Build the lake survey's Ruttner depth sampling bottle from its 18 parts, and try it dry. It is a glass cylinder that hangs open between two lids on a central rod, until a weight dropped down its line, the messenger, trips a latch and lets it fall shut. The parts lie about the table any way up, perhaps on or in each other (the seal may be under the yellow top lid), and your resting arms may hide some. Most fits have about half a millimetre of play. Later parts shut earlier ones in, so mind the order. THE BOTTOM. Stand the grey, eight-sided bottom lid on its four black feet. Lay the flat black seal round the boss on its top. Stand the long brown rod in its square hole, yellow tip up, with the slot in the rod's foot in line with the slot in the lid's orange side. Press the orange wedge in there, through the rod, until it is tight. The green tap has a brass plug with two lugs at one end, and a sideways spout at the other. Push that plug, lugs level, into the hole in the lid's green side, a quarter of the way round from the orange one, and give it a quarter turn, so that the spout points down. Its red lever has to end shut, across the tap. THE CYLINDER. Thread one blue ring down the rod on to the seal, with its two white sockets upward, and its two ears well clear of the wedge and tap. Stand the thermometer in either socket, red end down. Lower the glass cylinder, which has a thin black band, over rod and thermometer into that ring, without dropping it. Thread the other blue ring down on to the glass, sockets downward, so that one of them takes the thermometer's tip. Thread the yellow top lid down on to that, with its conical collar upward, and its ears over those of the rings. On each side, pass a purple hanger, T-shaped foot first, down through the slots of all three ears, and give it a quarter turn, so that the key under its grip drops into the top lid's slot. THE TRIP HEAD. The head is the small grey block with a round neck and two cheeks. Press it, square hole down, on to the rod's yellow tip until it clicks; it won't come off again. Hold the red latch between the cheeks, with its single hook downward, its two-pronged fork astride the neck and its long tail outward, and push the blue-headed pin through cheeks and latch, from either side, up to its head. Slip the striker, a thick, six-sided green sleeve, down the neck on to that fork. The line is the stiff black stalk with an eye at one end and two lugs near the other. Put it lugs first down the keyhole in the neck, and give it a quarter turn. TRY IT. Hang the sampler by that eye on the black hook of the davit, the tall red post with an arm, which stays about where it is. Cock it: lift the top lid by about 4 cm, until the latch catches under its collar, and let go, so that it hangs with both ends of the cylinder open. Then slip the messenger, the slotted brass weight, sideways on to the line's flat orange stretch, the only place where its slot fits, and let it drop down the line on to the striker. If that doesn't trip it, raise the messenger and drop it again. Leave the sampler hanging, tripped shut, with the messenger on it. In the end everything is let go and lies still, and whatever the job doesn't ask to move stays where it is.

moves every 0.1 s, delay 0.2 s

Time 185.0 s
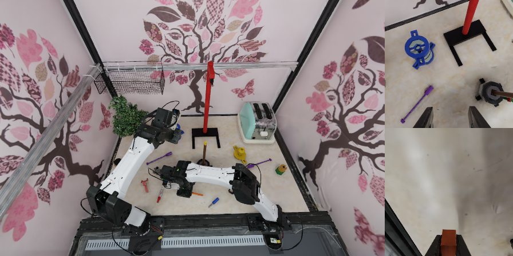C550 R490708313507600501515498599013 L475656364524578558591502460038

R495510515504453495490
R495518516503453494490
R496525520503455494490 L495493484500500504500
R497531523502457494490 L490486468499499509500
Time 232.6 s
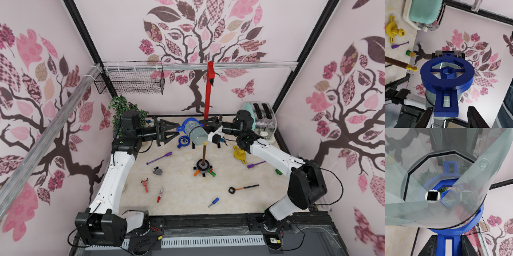C550 R505635366402499519507406532023 L483625349593516532507404528036

R501495498 L489499489
R501495498 L496501491
R501495498 L500503494
R501496499 L500503496
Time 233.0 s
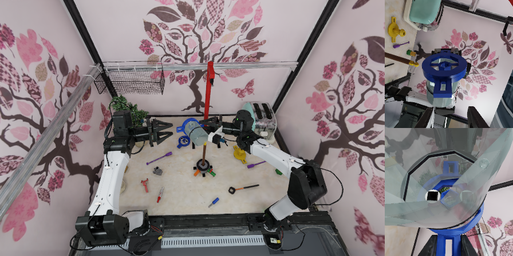C550 R505635366402499518507406532023 L477623347594515532507404526036

R501496499 L500502497
R501497499 L500501498
R500498499
hold
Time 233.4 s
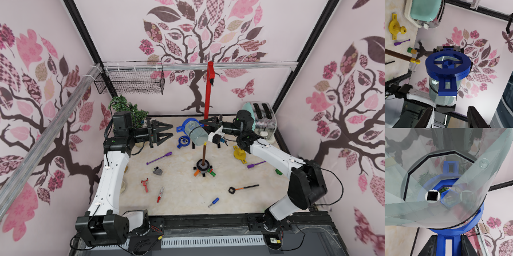C550 R505634366402498518507405532023 L477624346594515530507404527036

hold
hold
hold
hold
